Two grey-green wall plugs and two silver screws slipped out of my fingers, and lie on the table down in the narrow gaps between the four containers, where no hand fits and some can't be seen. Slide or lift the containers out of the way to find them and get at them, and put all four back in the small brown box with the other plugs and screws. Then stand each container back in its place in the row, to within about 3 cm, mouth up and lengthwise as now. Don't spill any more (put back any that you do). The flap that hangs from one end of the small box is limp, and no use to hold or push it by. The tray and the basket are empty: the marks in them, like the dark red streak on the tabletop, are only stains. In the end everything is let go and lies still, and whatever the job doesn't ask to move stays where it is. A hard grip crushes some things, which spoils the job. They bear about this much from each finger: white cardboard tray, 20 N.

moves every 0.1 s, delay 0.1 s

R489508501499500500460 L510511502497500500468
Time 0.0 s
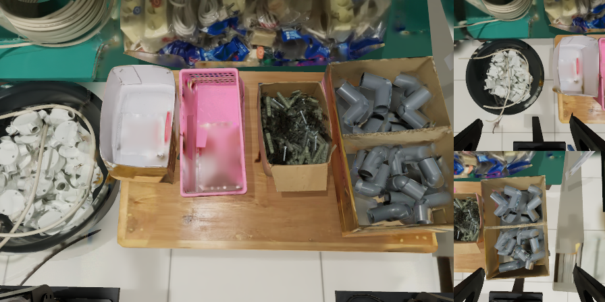C570 R590608303500589545600500500092 L412605305500588548600501499092

R478516501499499500460 L521521504493500500468
R474519501498500500479 L525526506492500500485
R473517498 L524527508492498501500
R473515498500503499500 L524528508492497501500
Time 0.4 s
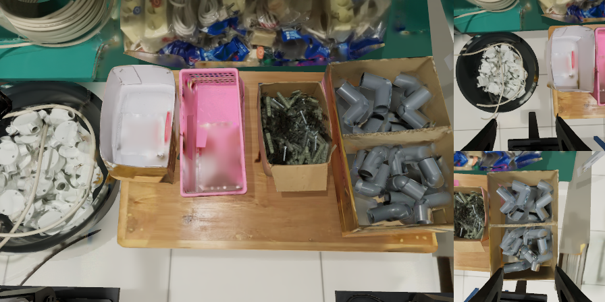C570 R583615305497591542600501504052 L419612306502591541600500495061

R471517498 L526530508491497501500
R482511498501504499500 L516520506494496501500
R482511498500504500500 L516521506494496501500
R479512499501504500500 L520523507494497502500
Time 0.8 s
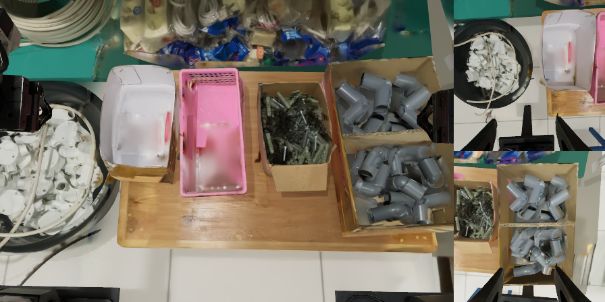C570 R574621305498592539600500505051 L428621308502595531600500495061

R472517500500502500500 L527529508492498502500
R482512499500503499500 L518522507494497501500
R482512499500504499500 L517521507494497501500
R478515501500504499500 L521523507494497501500
